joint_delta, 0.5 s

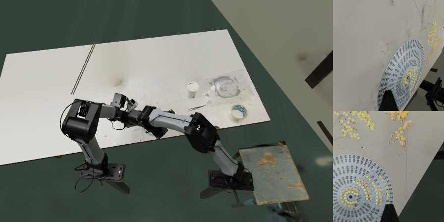R joints 65 133 107 -72 19 113, 223 41 41, 24 -26 -93, -73 -69 0, 2. L joints -10 100 38 -9 43 -23, 275 146 14, 11 -71 -70, 5 -69 72, 0. Camera -182 4 1000, 48 1 -88, 6 -100 2

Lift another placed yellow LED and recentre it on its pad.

R500517526485508499498 L500500500500500500501
